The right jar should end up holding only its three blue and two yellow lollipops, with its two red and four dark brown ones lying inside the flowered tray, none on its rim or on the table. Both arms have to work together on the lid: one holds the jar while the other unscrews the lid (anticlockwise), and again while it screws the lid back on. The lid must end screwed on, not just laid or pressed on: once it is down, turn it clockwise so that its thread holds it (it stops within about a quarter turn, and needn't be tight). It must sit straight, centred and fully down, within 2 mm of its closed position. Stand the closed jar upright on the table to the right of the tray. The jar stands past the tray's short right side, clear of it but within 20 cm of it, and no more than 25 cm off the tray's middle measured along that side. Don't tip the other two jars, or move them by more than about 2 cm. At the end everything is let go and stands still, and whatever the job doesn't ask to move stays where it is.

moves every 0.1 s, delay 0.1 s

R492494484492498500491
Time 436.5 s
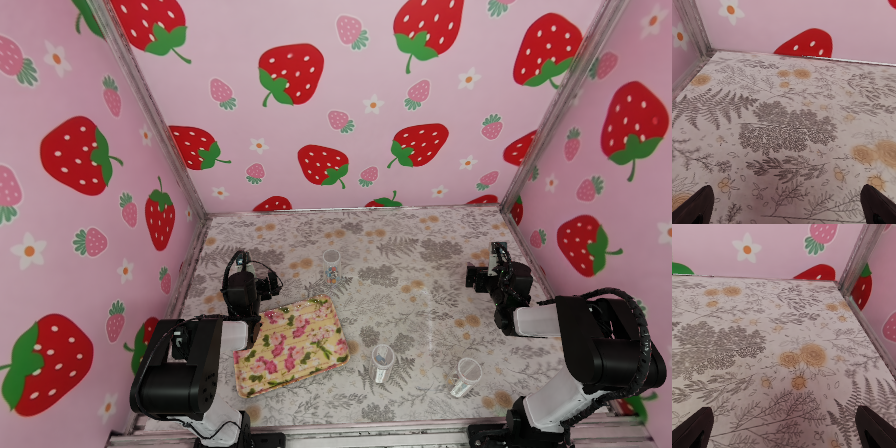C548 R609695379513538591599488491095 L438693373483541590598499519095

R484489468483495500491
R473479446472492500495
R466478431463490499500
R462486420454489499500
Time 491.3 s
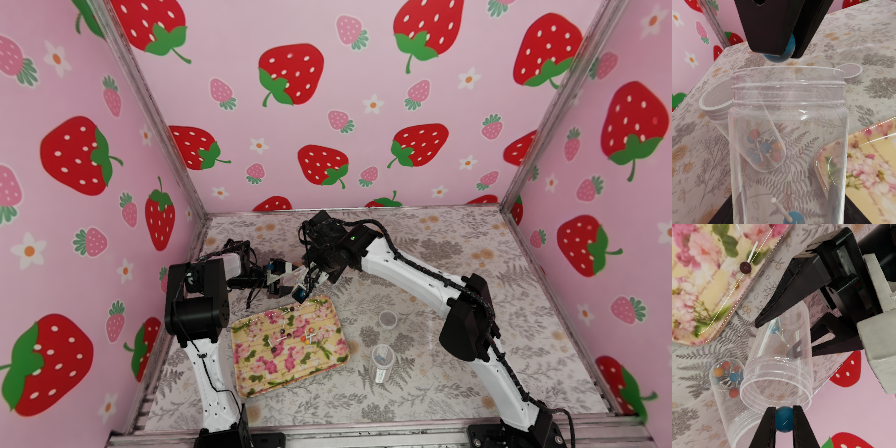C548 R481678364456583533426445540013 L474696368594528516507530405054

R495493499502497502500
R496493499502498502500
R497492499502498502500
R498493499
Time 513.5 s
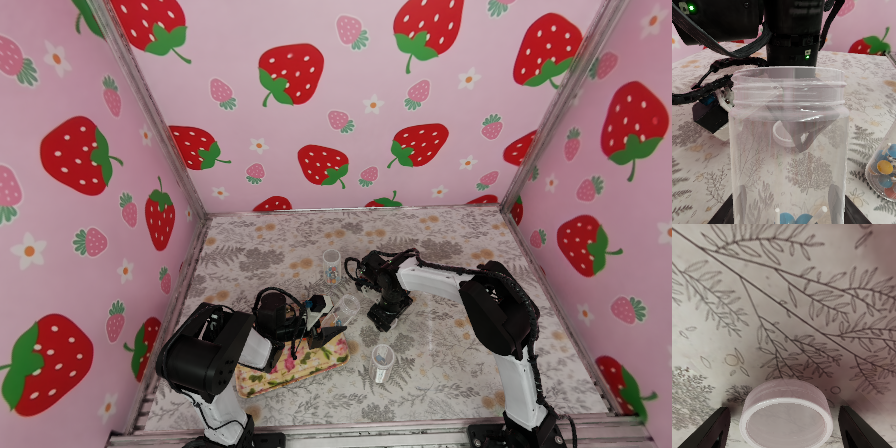C548 R535718346500600500569500573073 L502695337592523531532500405054

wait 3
R499499501501500500460
R499499501501500500460
R499499501500501500460
R500499501500501500460
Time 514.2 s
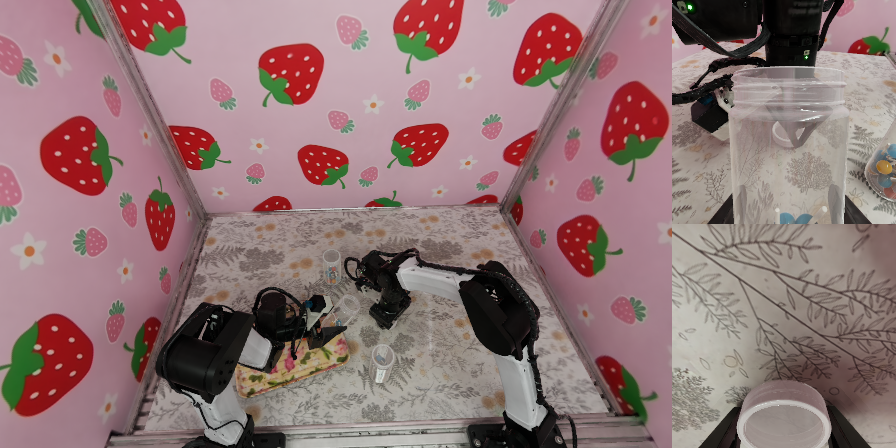C548 R535718346500600500569500573056 L502695337592523531532500405054

R500499500500501500460
R500499500500500500460
R499482500
R499466500
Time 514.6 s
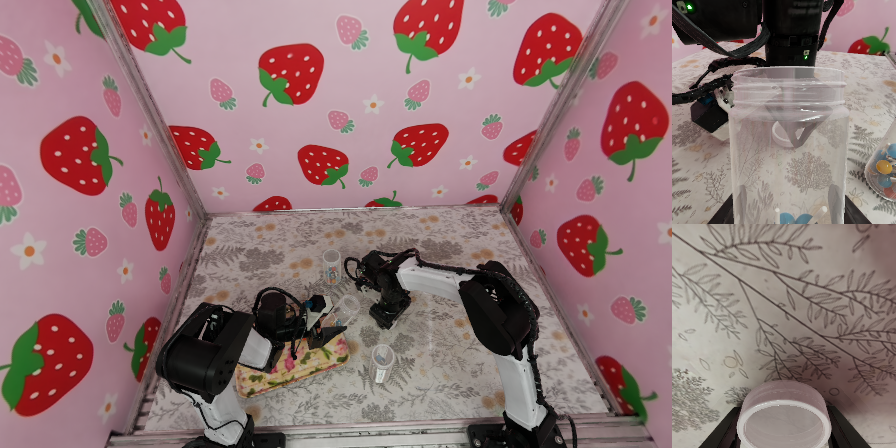C548 R535716346500600500569500573056 L502695337592523531532500405054

R491444498498500507490
R486427493496501514490
R477416487494500522490
R470410483492500528490
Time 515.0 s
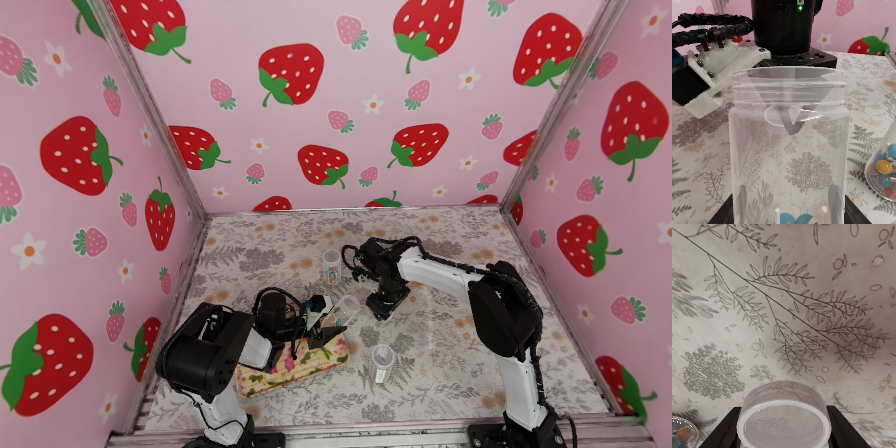C548 R528698347487599499568510572056 L502695337592523531532500405054

R466413481489500532490
R465417478487499533490
R465438477487499529490
R464453476489499526490
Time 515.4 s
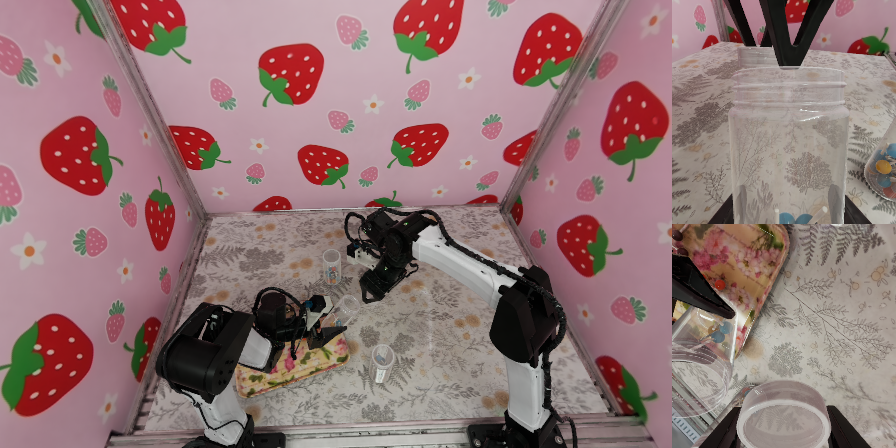C548 R518678345460591490562535570056 L502695337592523531532500405054

R471478478492499517490
R476492483495500511490
R480500487498499508490
R483505490499500506490
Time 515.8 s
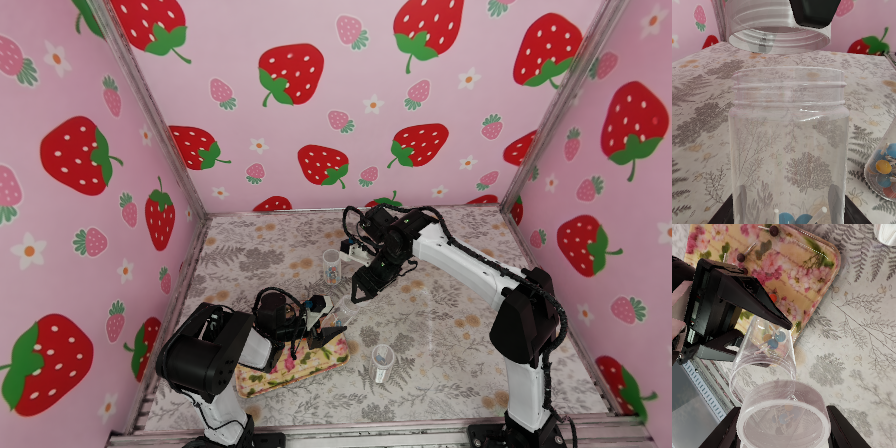C548 R512678341453587484559545567056 L502695337592523531532500405054

R486505494500500505490
R487505496501500505490
R488505495501500505490 L500498502
R489508495501500503490 L500496502
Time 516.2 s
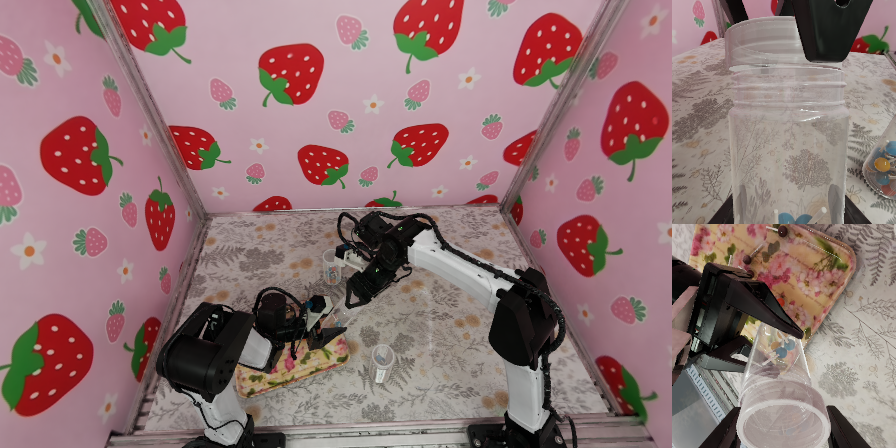C548 R509681340451585483558547567056 L502696337592524531532497405054

R492505497 L501494502503500499490
R496501498 L501493502503500499490
R498500499 L501495502
L500496501
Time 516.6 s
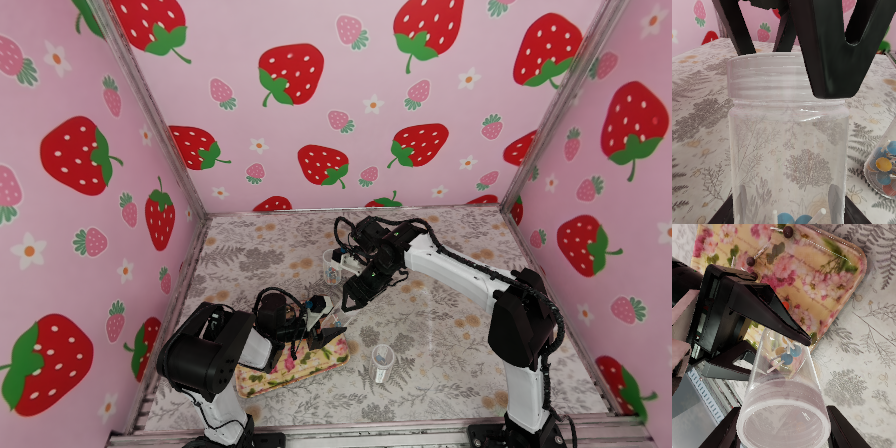C548 R507682339450585484558547567056 L502696337592524531532498405054

L500496501
L500497501
L500497501
R500498499 L500496501
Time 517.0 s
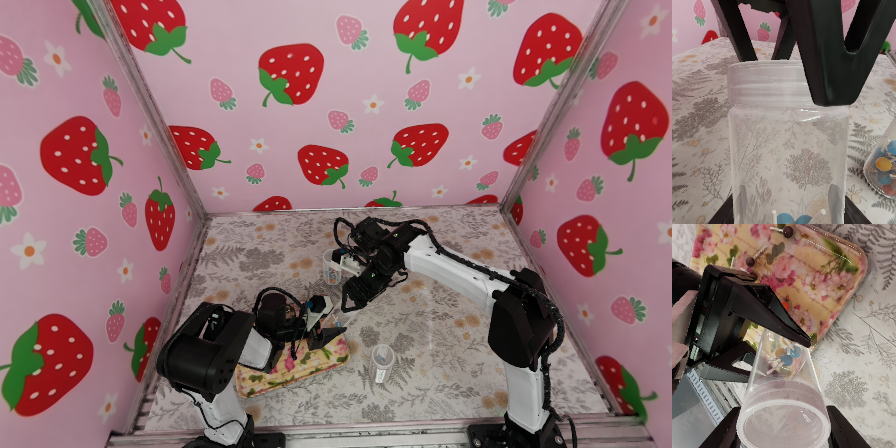C548 R507683339450585484558547567056 L502696337592524531532498405054

R500497499 L500495501
R500497499 L500496501
L501497501
hold
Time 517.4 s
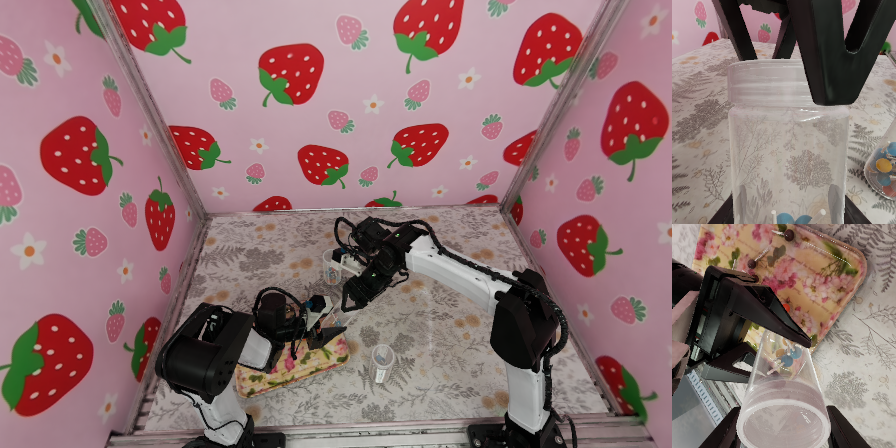C548 R507682339449585485558547567056 L502695337592523531532499405054

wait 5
R500501499494509499490
R500501499488519497490
R500501499479533495490
R500501499472544493490
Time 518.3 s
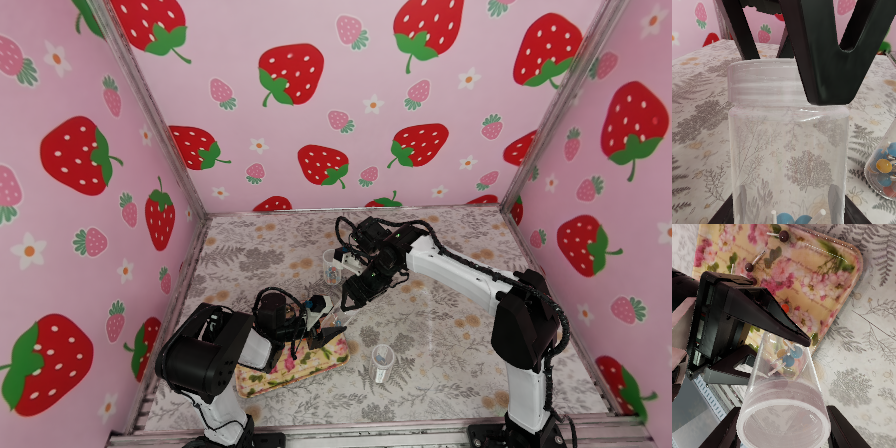C548 R507682339449585486570551550056 L502695337592523531532499405054

R500501499468551491490
R500502499465555491490
R500502499464556491490
R500502499463558490490
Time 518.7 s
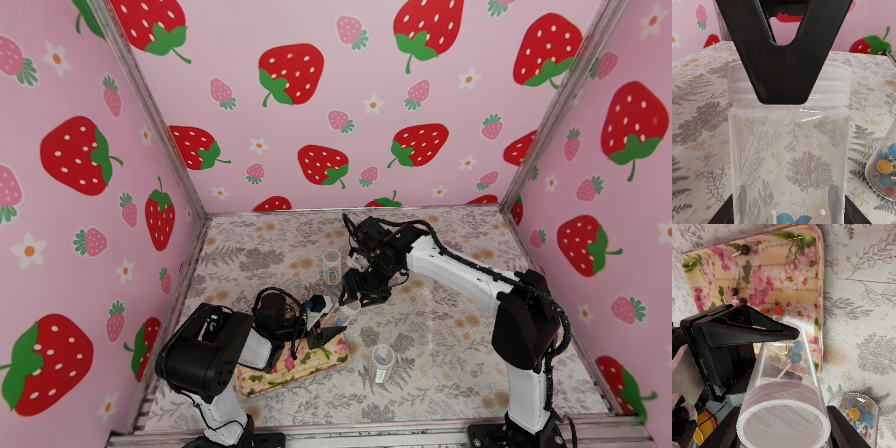C548 R507681339449585486586551502056 L502695337592523531532500405054

R500503499467552491490
R500503500470547492490
R501501501479533495490
R501499502486522497490
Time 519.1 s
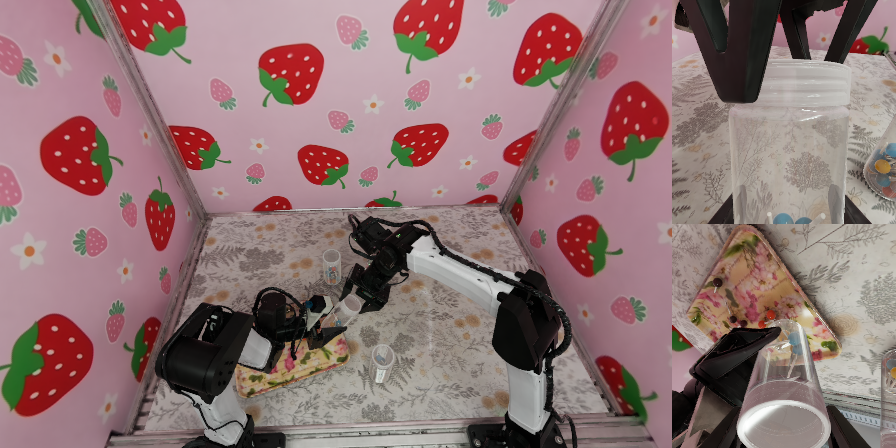C548 R507681338451586486579537452056 L502695337593523530531500405054

R503497502491513498490 L499501502
R504494503494508499490 L499501502
R504494503496506499490 L499501502
R503494502496505500490 L499501502
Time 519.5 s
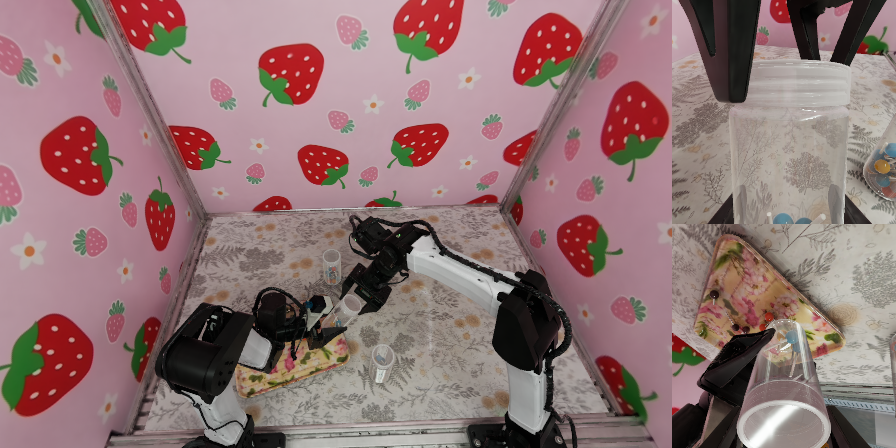C548 R507681338451586486577535446056 L502695337593523530531500405054

R502495502497504500490 L499501501
R502495502498503500490 L499501501
R502495502498503500490 L499501501
R502495502498502500490 L499501501
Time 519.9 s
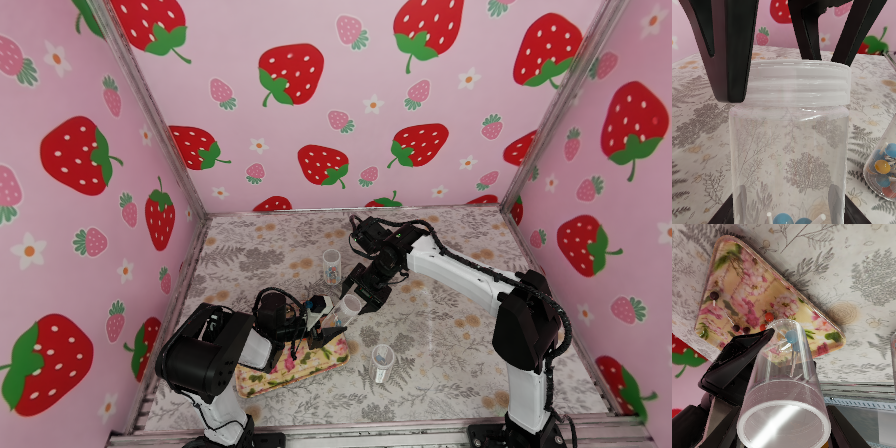C548 R507681338451586486576534445056 L502694337593522530531500405054

R501495502
R501496502 L499502500
R500498501 L499504499
R500499501 L499505498
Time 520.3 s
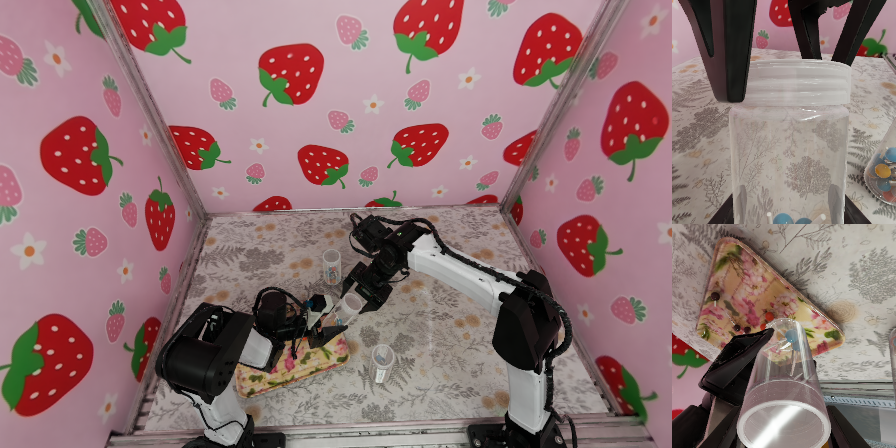C548 R508680338451586486576533444056 L503693337593521530531501405054

R499499501 L498505498
L498505498
L498505498
L498505498
L498505498498500501540
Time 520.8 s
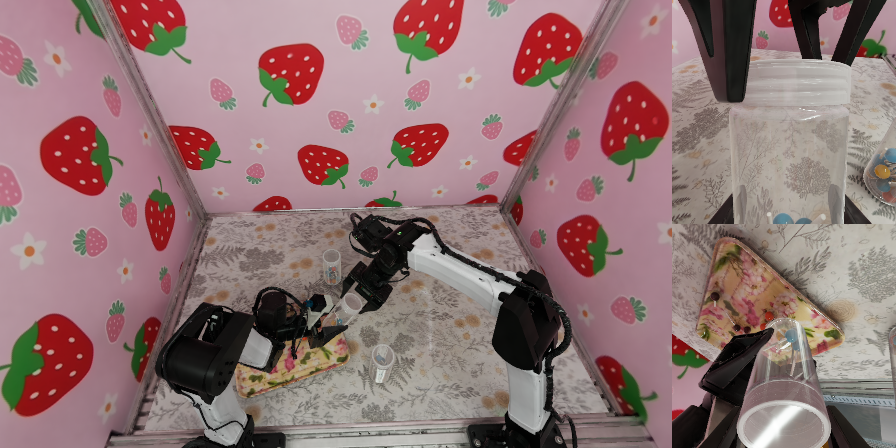C548 R508680338451586485575533443056 L503694337593521530531500405057

L498505498498500501540
L499504498499500501534
R499503500 L501502496
R499504499 L502500495
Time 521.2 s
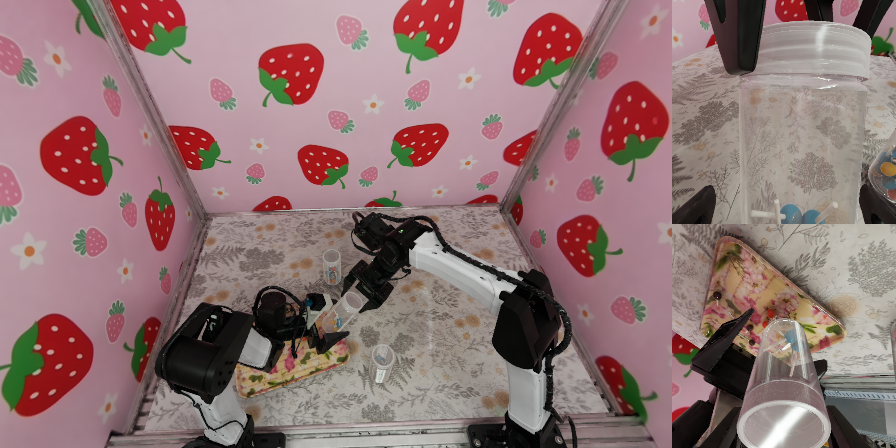C548 R508679338450585484574532441056 L502695338592523532533499406093

R500504499 L502500496
R500504500 L502499497
R516504505502499498490 L489493494
R532504510502499497490 L476487491
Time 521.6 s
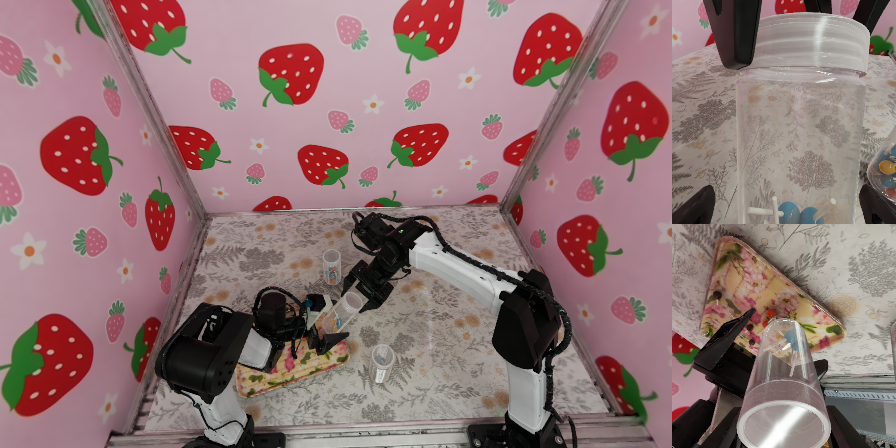C548 R508679338450585484574533442056 L502695337592524532533499406093

R543504510505499484490 L458478485
R551501509508500472490 L449472481501503499500
R548497504511499462490 L456479477498505500500
R547498501512498456490 L468489473494507499500
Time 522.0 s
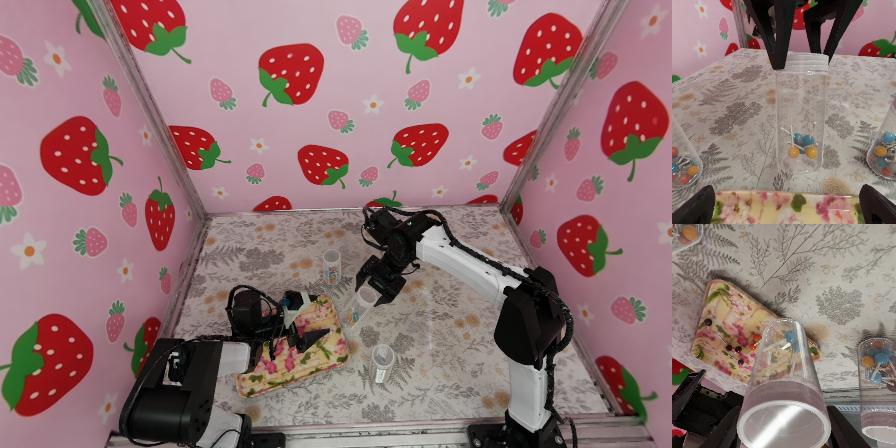C548 R519678344465593492578525443056 L484686336589522539539506408093

R550512500508499461490 L486497478493508499500
R557523500505500466490 L497500482493508498500
R549528500502501477490 L502499488496506498500
R537529502501501485490 L502495494498504498500
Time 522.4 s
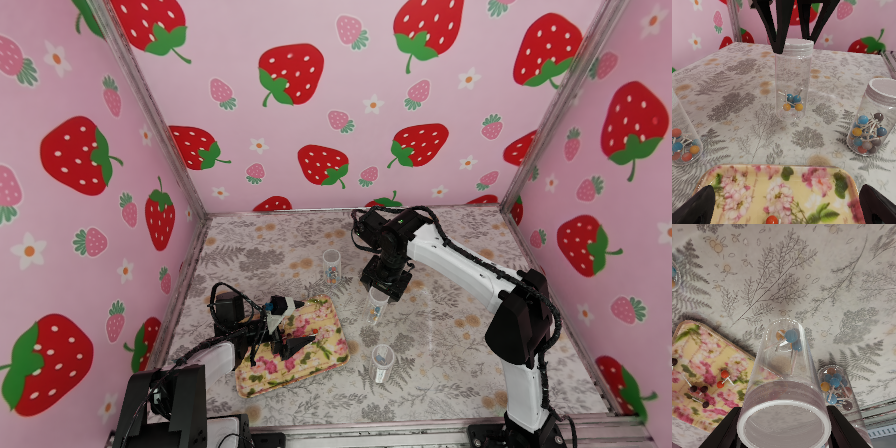C548 R530683344495600498584504446056 L481687331591525533534500406093

R522521503502501492490 L501493498500503498500
R511514504504500497490 L501492500501502498500
R507509504505500498490 L501492501502502498500
R506507503504500498490 L500495500
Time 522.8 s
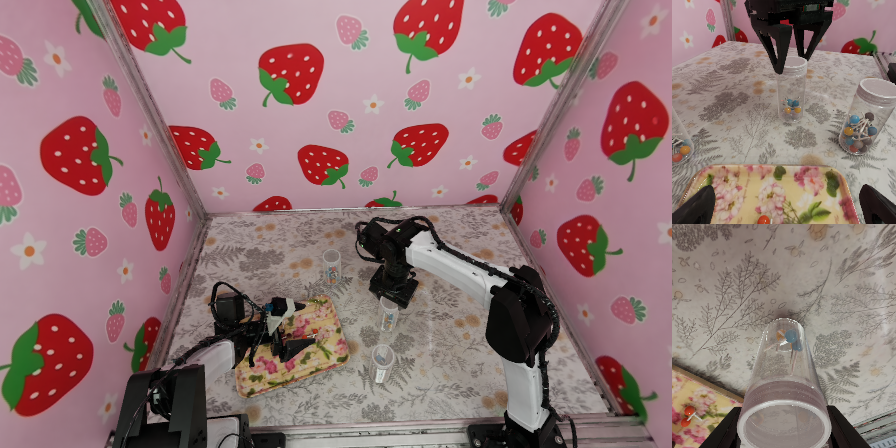C548 R534691344500600497584498446056 L482686330592524531532499405093

R506502503504500498490 L500496501
R507502503503500498490 L500498501
R507502502503500498490
R507502503503500498490
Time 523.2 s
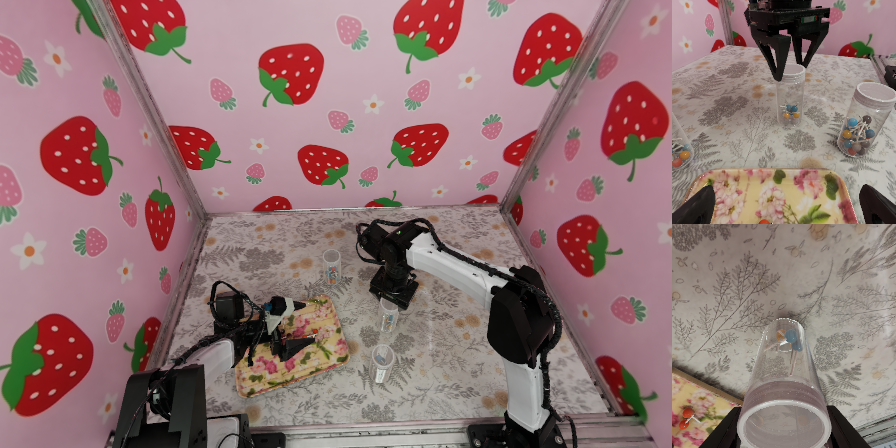C548 R534691344499600498584499446056 L482685330593523530531499405093

R507502503503500498490
R507502503503500497490
R506501503502500497490
R506501503502501497490
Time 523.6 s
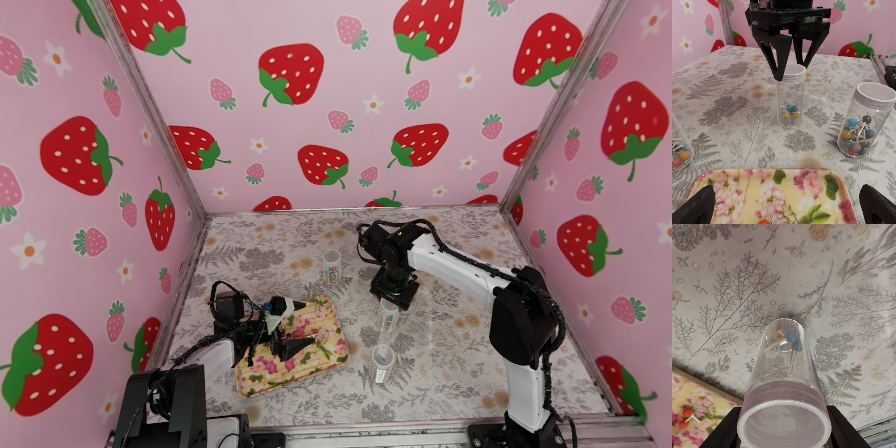C548 R534691343499600498584500446056 L482685330593523530531500405094

R506501503502501497490
R506501503502501497490
R505501503
R503501501
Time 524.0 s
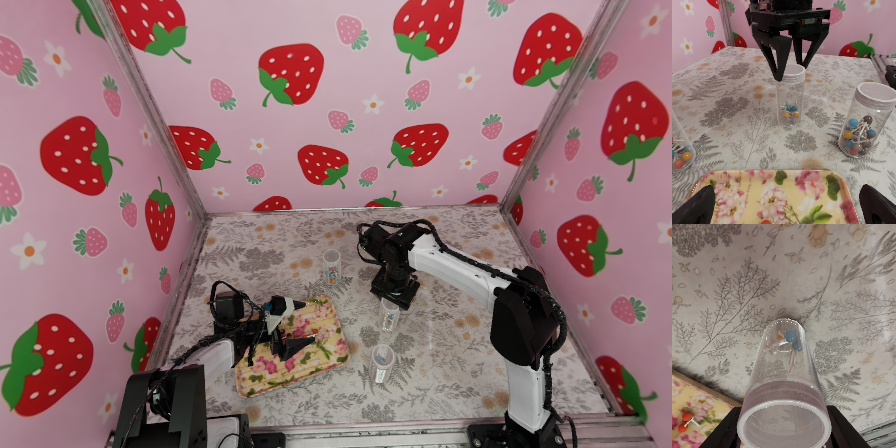C548 R535691344501600501584500446056 L482685331593522530531500405094

R502501500
hold
hold
hold
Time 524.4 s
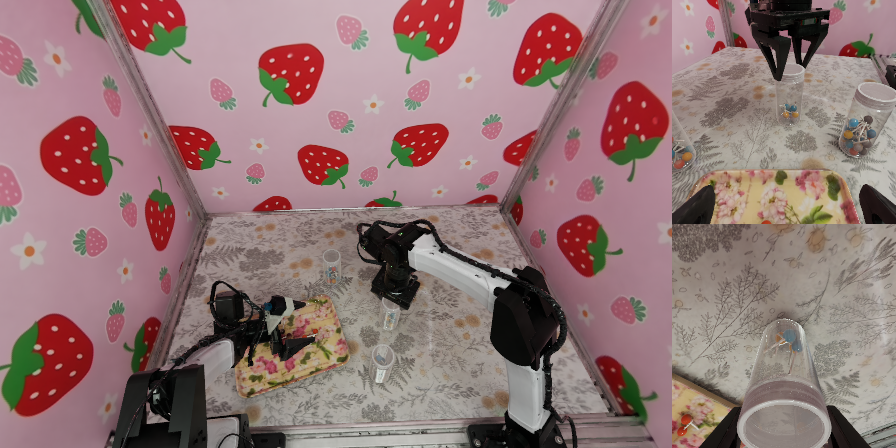C548 R535691345501600501584500446055 L482685331593522530531500405094

hold
hold
R500501499499500500526
R500501499499500500526
R499501499499500501522
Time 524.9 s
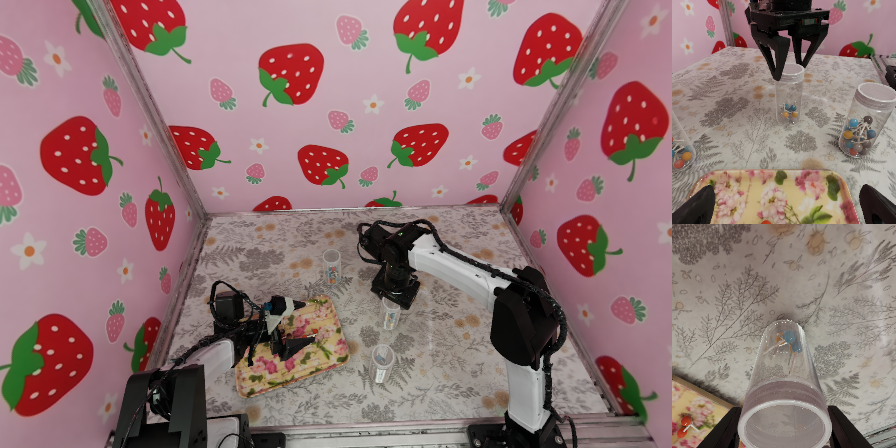C548 R536691346503600503584499446079 L482685331593522530531500405094

R496500496
R495500495498499502500
R495500495498499502500
R495489495498499502500
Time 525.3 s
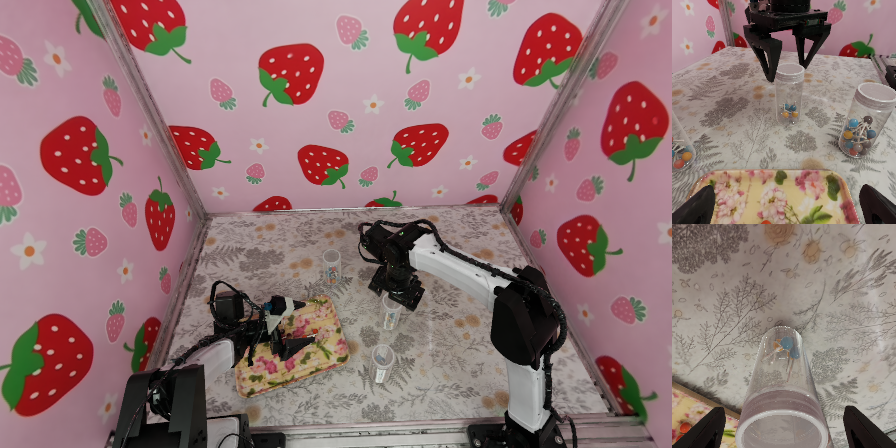C548 R536691346503600502584499446080 L482685331593522530531500405094

R496478496
R501462493
R505451489
R510455484
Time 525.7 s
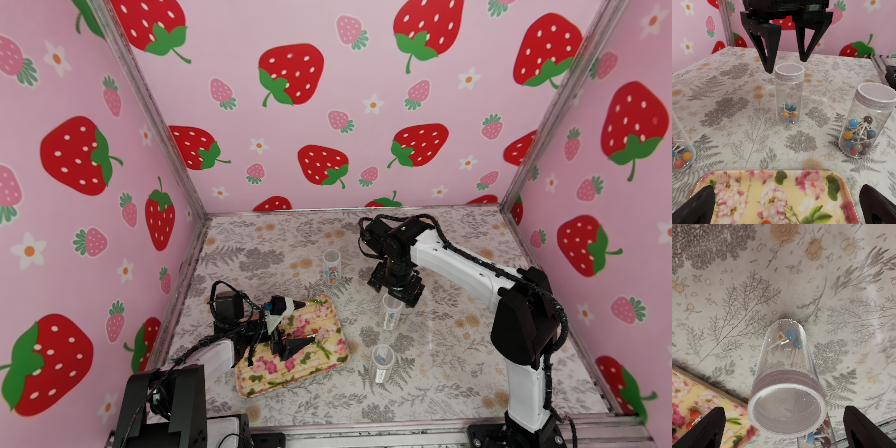C548 R536683345501600502584500446080 L482685331593522530531500405094

R512458481
R510468484
R507475488
R504481491
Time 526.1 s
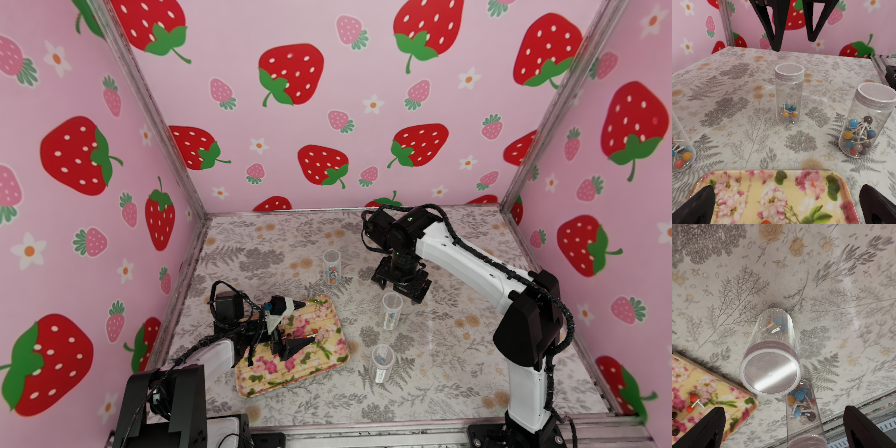C548 R538678343503600500584497446080 L482685331593522530531500405094

R502484494
R500484495
R500484496502500503500
R500485497502500503500
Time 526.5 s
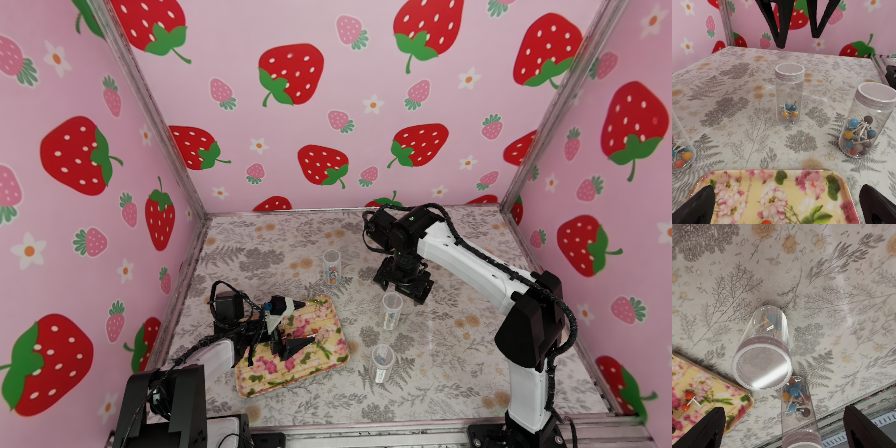C548 R539676342503600500584498446080 L482685331593522531531500405094

R500490498
R500496499
hold
R499502501
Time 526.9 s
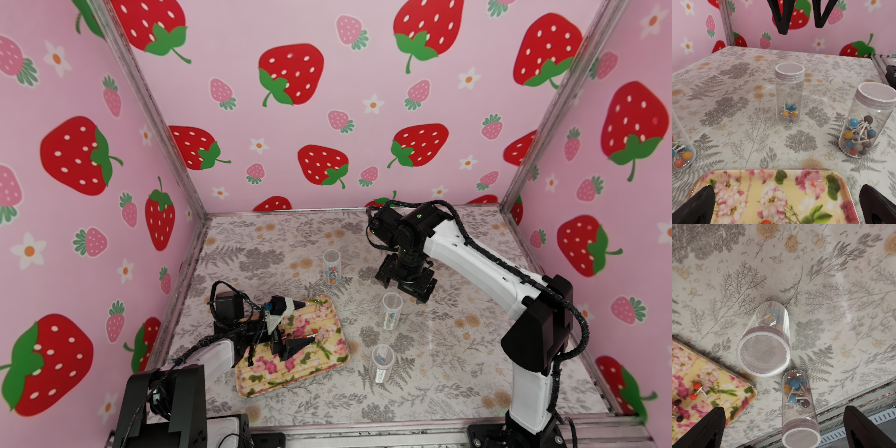C548 R539673341501600501584500446080 L482685331592523531531500405094

R499502501
R499502501
R499503501
R499503501
R499503501
R499503501
R500503501
R500503501
R499503501
R500503501
R500502501
R499502501
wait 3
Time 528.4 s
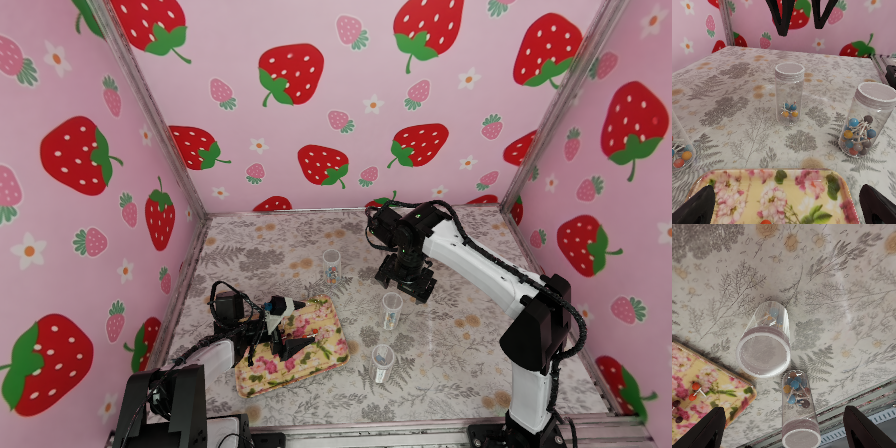C548 R539674341501600500584499446080 L482685331592523531531500405094

hold
hold
hold
hold
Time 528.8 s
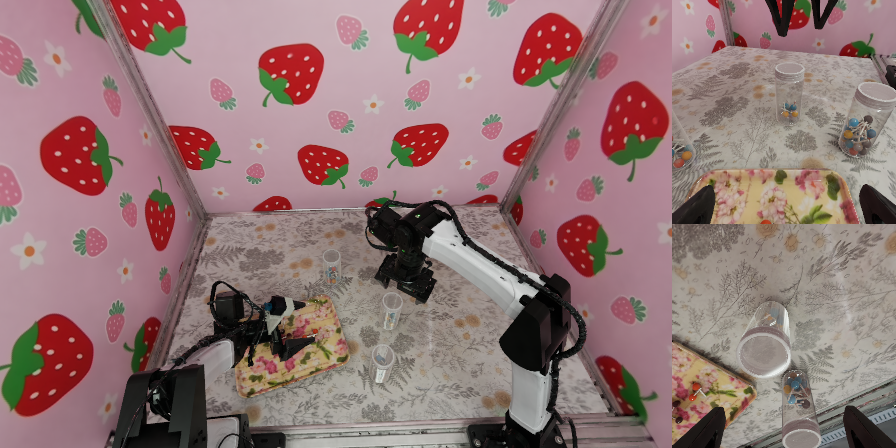C548 R539674341501600501584499446080 L482685331592523531531500405094

done
